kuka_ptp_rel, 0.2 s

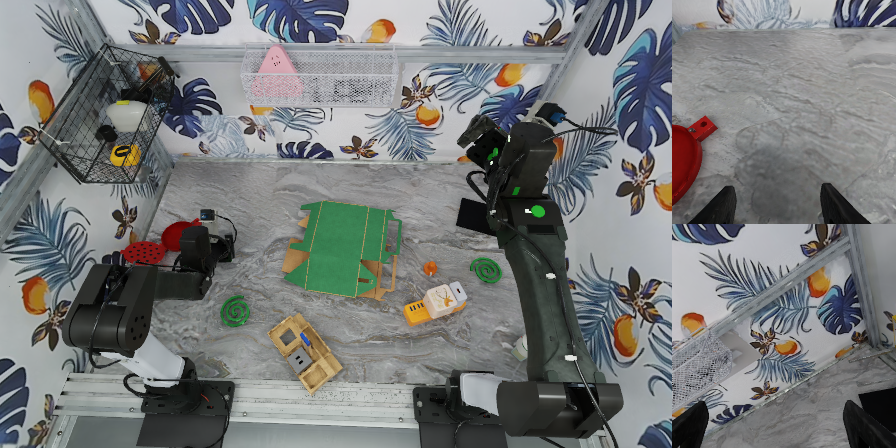R joints 0 74 84 -21 8 33, 418 -324 433, 97 -13 -21, -22 -83 -51, 92. L joints -1 94 28 35 -5 -1, 401 308 65, 85 7 -52, 6 -100 -4, 59. Camera -116 -43 903, 56 3 -83, 3 -100 -1

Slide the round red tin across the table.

R: PTP_REL {A1 -2.66, A2 1.49, A3 -1.11, A4 -8.64, A5 -0.49, A6 -0.28}
L: PTP_REL {A1 6.91, A2 2.87, A3 11.30, A4 -16.93, A5 2.57, A6 1.28}
L: GRIP(35.9)
